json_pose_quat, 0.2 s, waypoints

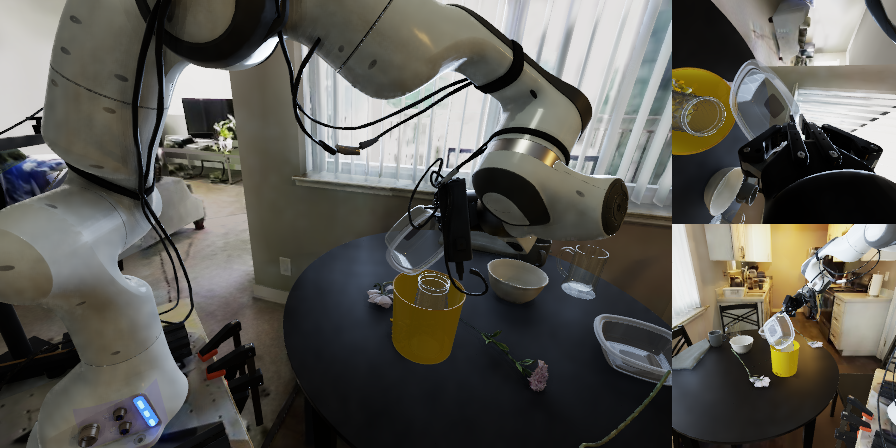R 595 -84 348, 17 92 -35, 6 35 94, 14. Camera 59 -512 608, 51 76 -40, 83 -56 0
{"arm": {"position": [0.595, -0.084, 0.348], "rotation": [0.054, 0.075, 0.818, 0.567], "gripper": 0.014}}

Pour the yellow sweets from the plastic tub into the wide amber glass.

{"arm": {"position": [0.594, -0.084, 0.346], "rotation": [0.048, 0.078, 0.819, 0.567], "gripper": 0.000}}
